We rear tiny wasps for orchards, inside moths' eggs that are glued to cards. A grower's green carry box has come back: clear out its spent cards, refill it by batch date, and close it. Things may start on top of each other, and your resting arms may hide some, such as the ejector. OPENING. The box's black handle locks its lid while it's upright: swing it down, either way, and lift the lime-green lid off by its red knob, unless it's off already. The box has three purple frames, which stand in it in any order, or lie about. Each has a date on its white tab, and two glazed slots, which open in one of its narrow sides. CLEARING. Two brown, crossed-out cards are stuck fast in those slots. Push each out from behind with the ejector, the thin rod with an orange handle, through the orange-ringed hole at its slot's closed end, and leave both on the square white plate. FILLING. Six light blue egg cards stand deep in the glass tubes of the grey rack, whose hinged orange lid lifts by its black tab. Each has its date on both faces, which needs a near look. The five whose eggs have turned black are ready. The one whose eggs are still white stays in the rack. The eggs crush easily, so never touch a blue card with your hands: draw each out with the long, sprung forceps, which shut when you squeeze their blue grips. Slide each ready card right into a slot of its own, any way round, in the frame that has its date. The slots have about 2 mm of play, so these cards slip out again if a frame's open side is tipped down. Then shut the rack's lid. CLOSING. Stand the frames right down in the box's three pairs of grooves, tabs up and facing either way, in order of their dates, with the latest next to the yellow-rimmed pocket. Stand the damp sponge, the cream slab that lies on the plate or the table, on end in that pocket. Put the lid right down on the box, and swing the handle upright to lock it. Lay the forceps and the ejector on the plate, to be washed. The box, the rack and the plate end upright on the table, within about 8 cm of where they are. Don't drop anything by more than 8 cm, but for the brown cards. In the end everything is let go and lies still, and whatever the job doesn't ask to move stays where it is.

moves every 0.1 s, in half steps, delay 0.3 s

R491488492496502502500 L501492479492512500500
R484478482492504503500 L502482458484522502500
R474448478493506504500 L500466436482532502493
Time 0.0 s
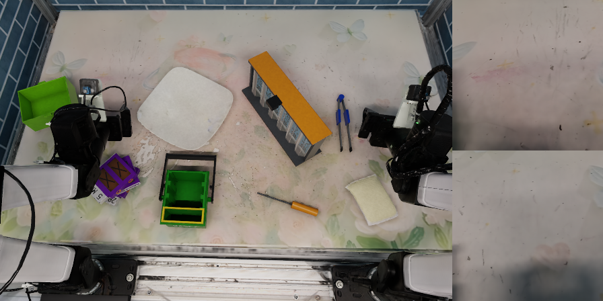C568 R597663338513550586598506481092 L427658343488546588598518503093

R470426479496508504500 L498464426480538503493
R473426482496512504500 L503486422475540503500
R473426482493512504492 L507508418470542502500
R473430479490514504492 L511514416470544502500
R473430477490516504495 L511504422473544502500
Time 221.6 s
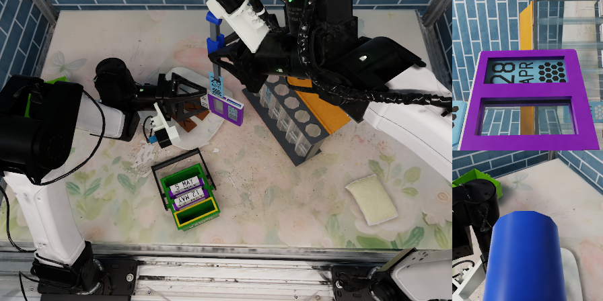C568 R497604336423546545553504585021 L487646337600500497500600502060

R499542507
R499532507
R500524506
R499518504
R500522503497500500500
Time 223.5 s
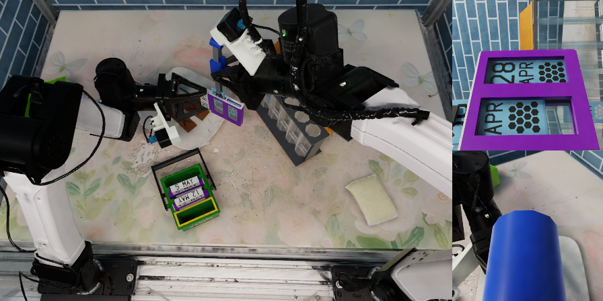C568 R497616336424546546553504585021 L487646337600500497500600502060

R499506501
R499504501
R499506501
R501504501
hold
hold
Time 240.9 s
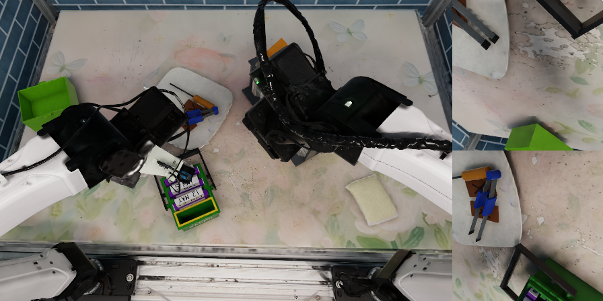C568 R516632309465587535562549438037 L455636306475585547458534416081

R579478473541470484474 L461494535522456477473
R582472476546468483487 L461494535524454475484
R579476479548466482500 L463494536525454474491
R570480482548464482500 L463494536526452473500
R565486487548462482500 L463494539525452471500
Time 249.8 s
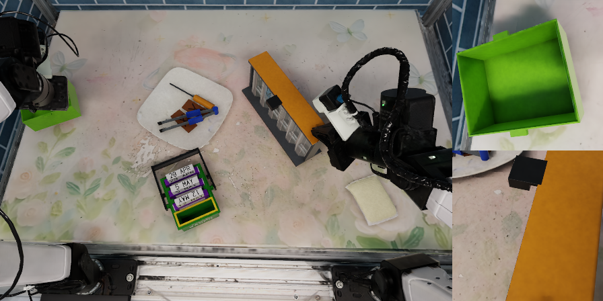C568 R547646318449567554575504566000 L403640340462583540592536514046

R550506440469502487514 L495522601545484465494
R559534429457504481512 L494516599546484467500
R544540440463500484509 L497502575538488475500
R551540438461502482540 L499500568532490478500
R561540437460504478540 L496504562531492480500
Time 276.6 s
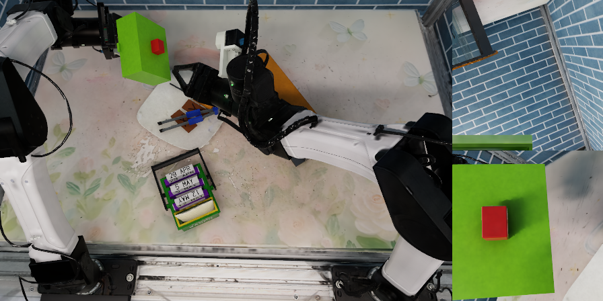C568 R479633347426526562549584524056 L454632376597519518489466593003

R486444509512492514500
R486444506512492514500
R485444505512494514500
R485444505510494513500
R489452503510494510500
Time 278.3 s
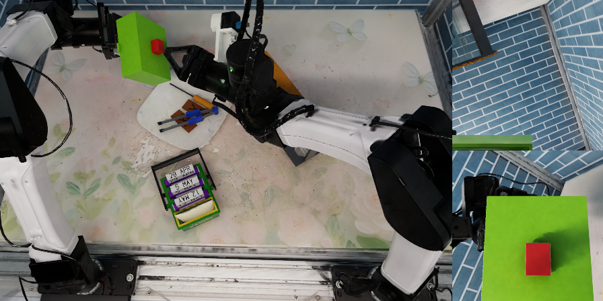C568 R473623353422514561540586531056 L454632376597519518489466593003

R476534516491500495500
R479530513491500495500
R480530512493500493500
R482532510493500493500
R480532509493500493500
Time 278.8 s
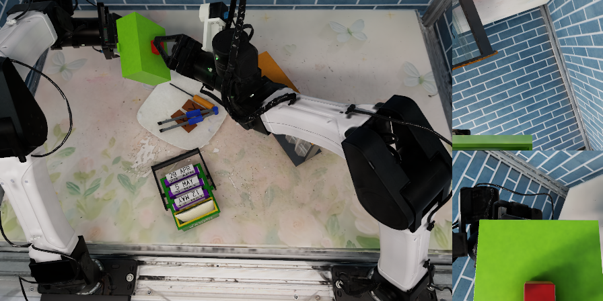C568 R469624359422513561539587531056 L454632376597519518489466593003

R479532508494500494500
R482530505494500494500
R484530499494498494500
R487530496493498493500
R489528495493498493500
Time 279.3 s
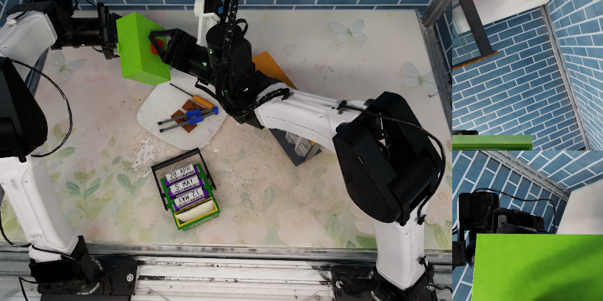C568 R466624362422513561539587531056 L454632376597519518489466593003

R489528495493500493500
R490530493494500494500
R491528495494500494500
R494522497496500496500
R500512500
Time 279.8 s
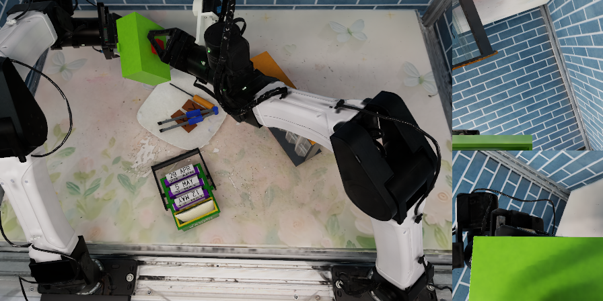C568 R465625362422514561540587531056 L454632376597519518489466593003

R503502503500502500460
R503496503501502501460
R501496501501500501462
R503498503500502500480
R503498503500502500481
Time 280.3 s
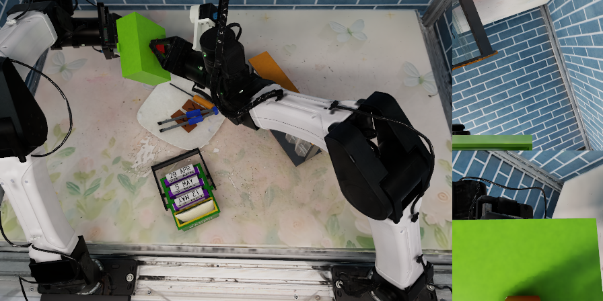C568 R464628361422517560541586529020 L454632376596519518489466593003

R503498503500502500481
R503498503
R503498503
R503498503
R503498503
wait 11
R518492498500500500490 L500500500500500500534
R534486496499498499490 L500500500500500500534
R546484486498498493490 L500500500500500500523
R555476475500496489490 L499504501
R544462445502494477490 L499506501
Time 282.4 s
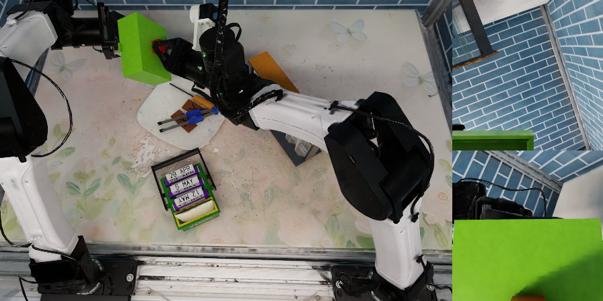C568 R465630361423519561543586527020 L454632376597518518489466593034

R529454420506490467490 L497506503
R519460402506488459490 L489512497
R510474388505486455490 L479518493499500504500
R505492402502486460490 L473520493
R511506402499488458490 L469524495507502507500
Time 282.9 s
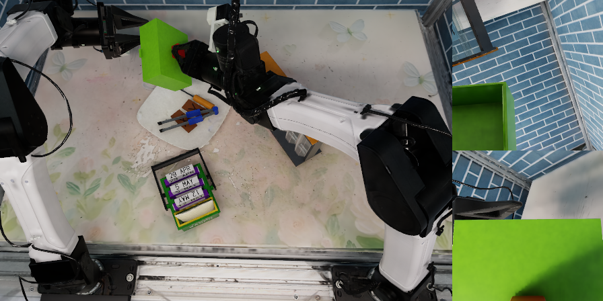C568 R476628356430533563557579522020 L454632376597517517489466593035

R516512405498490456490 L470538496511504508500
R518510415498490462490 L476546496509504508500
R516502408501488462490 L486550483517506514500
R519502405501490462490 L491546472526510519500
R518502415501492465490 L494542472524508521500
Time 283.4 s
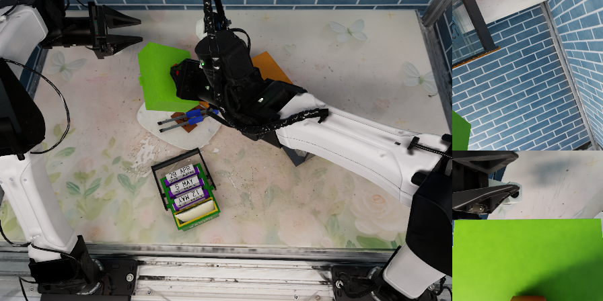C568 R477626339439551561575562524020 L449631375597519517491461591035

R518502409499490463490 L494536463527510523500
R521504409499492460490 L492530456533512526500
R518498423499492466490 L494514461532512525500
R517488419501492467490 L492508456536514526500
R518482418501494467490 L492510453537516525500
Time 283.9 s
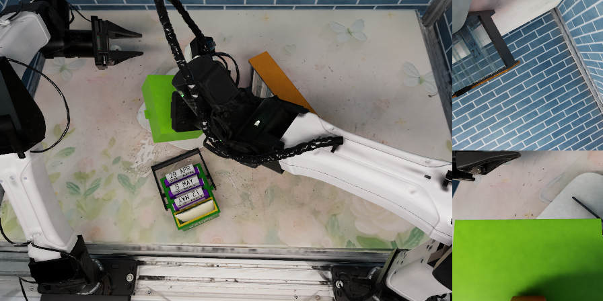C568 R480629324451565559587543525020 L449638370596524514500449586035

R517480428501494473490 L492514456530514523500
R515484420499494472490 L492518456530516523505
R521492418499496469490 L491520455533518523505
R520494427499498472490 L491518458529518522500
R513504421497498472490 L492516453532520522500
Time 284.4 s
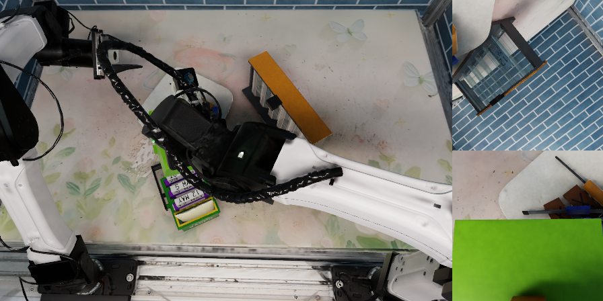C568 R481629309464574558593522529020 L449638362594531512512434574037

R510514421497498469490 L490518449534524525500
R507522438497500475490 L491516455529520522500
R500536450494498480490 L491516452532524522500
R498542468494498486490 L490520446533526523500
R500544480494500492490 L492524437536532523500
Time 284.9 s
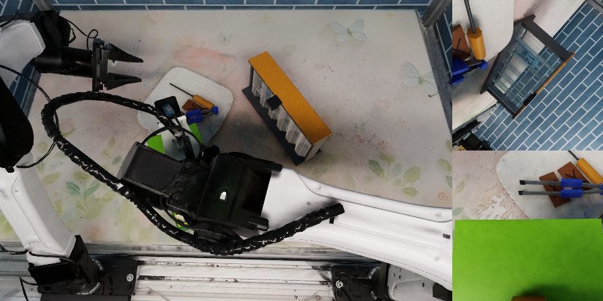C568 R480626294474577558594507534020 L450640355592538507526424560039

R501548487496500493490 L493522432537536522500
R503542489494498494490 L492522434540538522500
R503540489494498494490 L493524432537540522500
R501532487496498496490 L493524429537542519500
R500528489496498496490 L494522431537544519500
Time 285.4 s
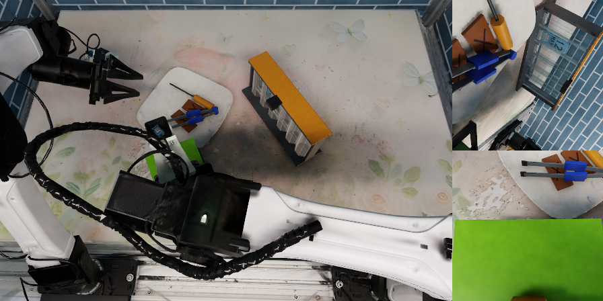C568 R480631291477578558594503534020 L450642346589545501541417538039

R503528489496498496490 L493522429536546518500
R503528489496498496490 L493522429534546516500
R501526490496498496490 L493522429534548513500
R500516492 L497522428533550512500
R497508494 L497522428531552511500
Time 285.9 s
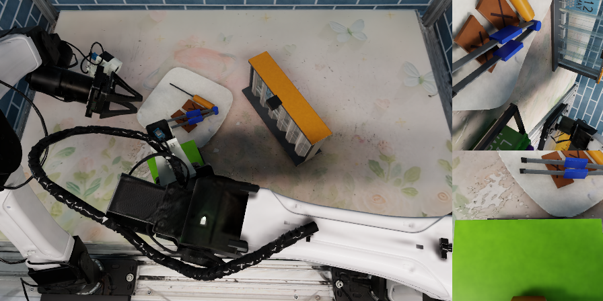C568 R481633291478579557594502534020 L449644336585552493552415509039

R498504496 L498522426530552509500
R498504496 L497520428530552506500
R498504496 L494518431526548505500
R500504497 L495514445520540505500
L495512451516536504500
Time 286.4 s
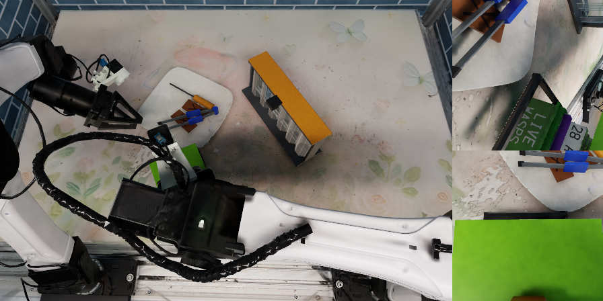C568 R481634290478579557594501534020 L450647325580557483554418479039

L496510452513532504500
L498510453509530503500
L496508458504524504500
L498508462503522503500
L496508460502520504500
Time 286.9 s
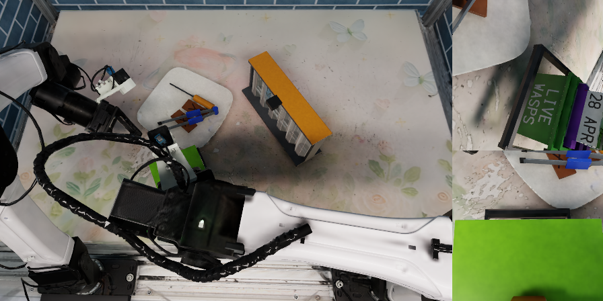C568 R481635289478580556594502534020 L450648319577560477548422460039

L498506459500522503500
L498506459500520503500
L498504465499516504500
L497504469496514504500
L497502475496512504500
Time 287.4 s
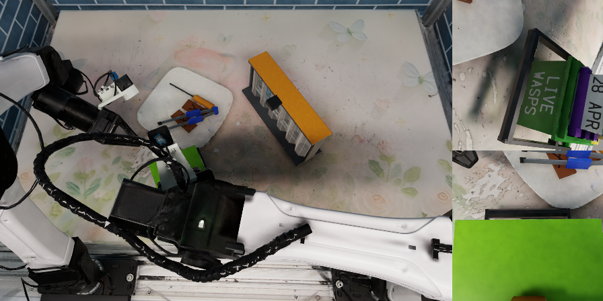C568 R481635289478580556594502534020 L450649316575560474545424453039

L495502476496510504500
L497502477494510503500
L497502477493510504500
L497502480494508503500
L498502484494504503500
